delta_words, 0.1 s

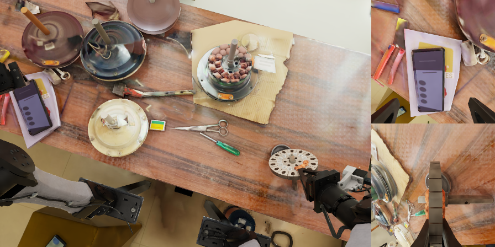R 321 655 -10, -19 84 51, 26 55 -80, 14. L -491 636 227, -8 98 18, 91 0 42, 91. Camera 760, 0 98 19, 100 0 0

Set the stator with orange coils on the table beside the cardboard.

R right 2 up 27 away 15 tipaway 7 ccw 1 tipright 1 close 14 L open 1
